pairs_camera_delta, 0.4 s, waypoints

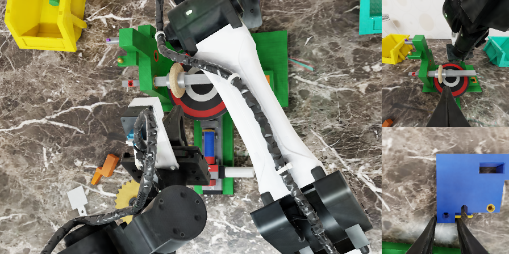R 69 -197 708, 25 -34 91, 94 -14 -31, 38. L -19 -15 595, 15 -85 51, 95 -2 -31, 0. Camera 692, -32 -7 -95

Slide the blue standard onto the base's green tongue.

R: position x=-2 y=-1 z=-4 rotation rx=+0.4 ry=-0.2 rz=-0.1 grip=+1
